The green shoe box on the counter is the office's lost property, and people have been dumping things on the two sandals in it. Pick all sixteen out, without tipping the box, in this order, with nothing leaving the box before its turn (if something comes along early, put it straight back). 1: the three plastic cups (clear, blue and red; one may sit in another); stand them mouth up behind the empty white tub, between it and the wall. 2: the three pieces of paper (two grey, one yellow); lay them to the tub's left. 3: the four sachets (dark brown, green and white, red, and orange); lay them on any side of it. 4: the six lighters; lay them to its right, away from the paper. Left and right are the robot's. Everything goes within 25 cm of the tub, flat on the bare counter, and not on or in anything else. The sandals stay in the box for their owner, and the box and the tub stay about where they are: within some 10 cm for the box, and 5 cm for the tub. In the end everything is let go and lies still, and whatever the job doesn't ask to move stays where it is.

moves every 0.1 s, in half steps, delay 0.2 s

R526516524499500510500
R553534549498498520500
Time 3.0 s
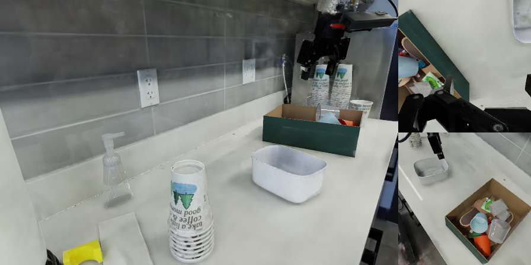C519 R581527428495597525408506460085e628431307

R584556580499496534500
R607572602498496542500
R614578613500496544500
R615576623500496542500
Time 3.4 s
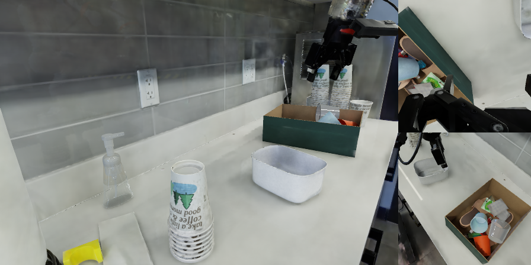C519 R591533436480595523409491460085e628430313

R605566624502496538484
R597558623503494532484
R590554622503492528469
R588554620501492528478
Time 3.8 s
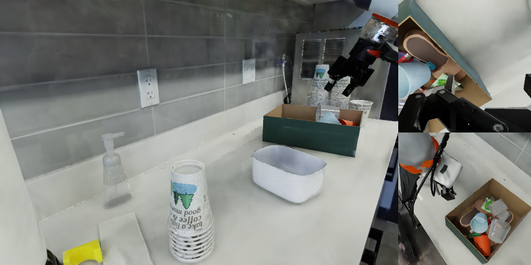C519 R608544449456587523414467461072e625432331

R592558620501492528465
R598564617501492528471
R587560604500492524472
R571554589500492522481
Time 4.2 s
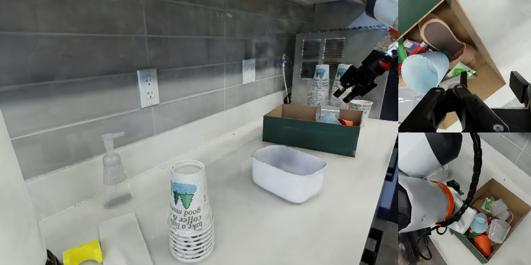C519 R621550463442578523421453460044e615439354

R540536564499492514490
R516516545501492508500
R501500530502494504500
R494488521504496504500
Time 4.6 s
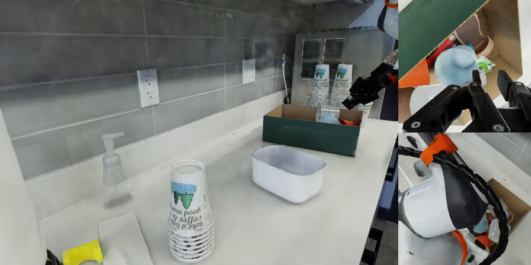C519 R631559472435574520426446459024e615449371

R495486515504498504500
R497486510
R501490508
R500494504
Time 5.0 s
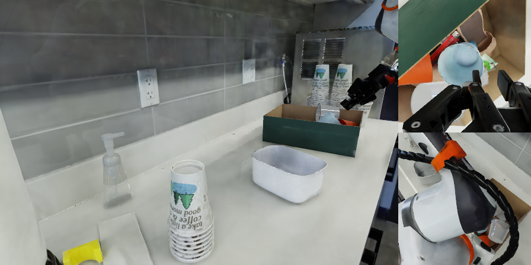C519 R630558473435573520427446458024e615451373

hold
hold
hold
hold
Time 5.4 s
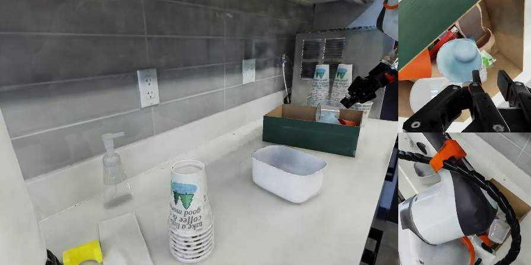C519 R630557474434572521428446457024e615451373

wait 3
R484526506
R467548511
R459560514
R459564514
R467558513
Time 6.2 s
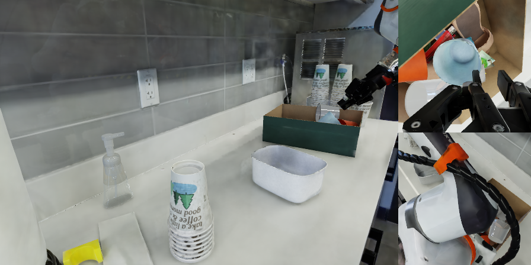C519 R626560475432571520429445457024e615452374

R471546513
R477536512
R481528510
R489518509
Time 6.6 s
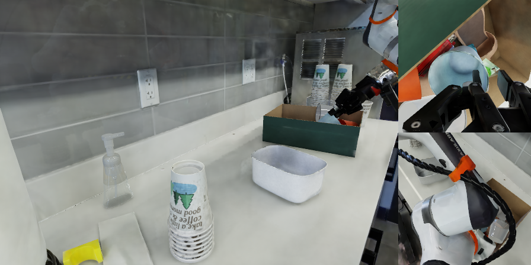C519 R620568476432571520429444457024e613455377

R497512506
R501506506
R503504506
R503504506502502496476
